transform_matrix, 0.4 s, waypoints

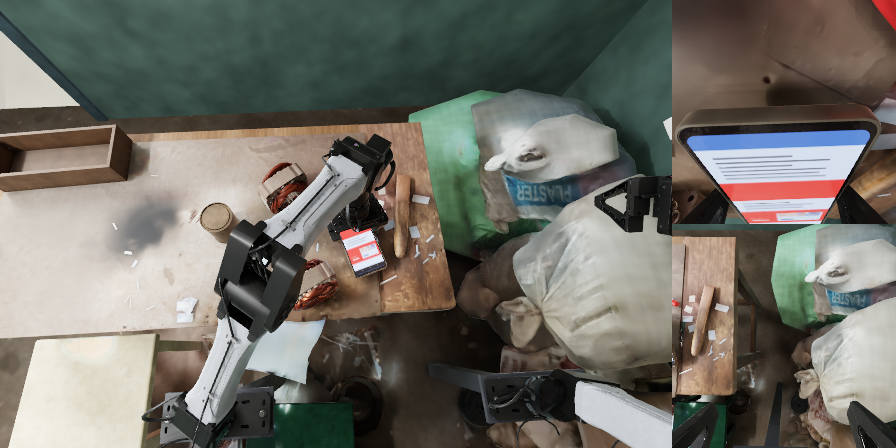R 280 -347 321, 48 2 -88, 2 -100 -2, 95. L 346 20 39, -19 -8 -98, 27 -96 2, 77. Camera 113 78 727, 35 -2 -94, -5 -100 0
right matrix: 0.878 0.018 0.479 0.280 0.009 -1.000 0.023 -0.347 0.479 -0.016 -0.878 0.321; gripper: 0.095
left matrix: 0.944 0.270 -0.192 0.346 0.260 -0.963 -0.076 0.020 -0.205 0.022 -0.978 0.039; gripper: 0.077

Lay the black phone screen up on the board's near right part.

right matrix: 0.877 0.018 0.480 0.280 0.009 -1.000 0.023 -0.347 0.480 -0.016 -0.877 0.321
left matrix: 0.932 0.261 -0.252 0.336 0.258 -0.965 -0.049 0.025 -0.256 -0.020 -0.966 0.019; gripper: 0.092
